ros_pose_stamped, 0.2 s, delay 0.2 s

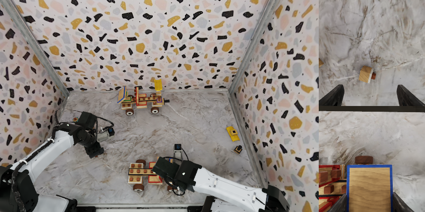R 161 -160 123, 50 -1 -86, -2 -100 0, 63. L 285 221 112, 24 -7 -97, -86 -48 -18, 77. Camera -118 -107 907, 63 2 -77, 0 -100 -3
right_pose: {position: {x: 0.1610, y: -0.1600, z: 0.1226}, orientation: {x: 0.965, y: -0.011, z: 0.261, w: 0.003}}
right_gripper: {position: 0.0629}
left_pose: {position: {x: 0.2848, y: 0.2212, z: 0.1118}, orientation: {x: -0.851, y: 0.509, z: -0.123, w: 0.032}}
left_gripper: {position: 0.0770}

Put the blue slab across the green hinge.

right_pose: {position: {x: 0.1601, y: -0.1615, z: 0.1250}, orientation: {x: 0.965, y: -0.010, z: 0.261, w: 0.007}}
right_gripper: {position: 0.0222}
left_pose: {position: {x: 0.2851, y: 0.2211, z: 0.1118}, orientation: {x: -0.851, y: 0.509, z: -0.123, w: 0.033}}
left_gripper: {position: 0.0772}
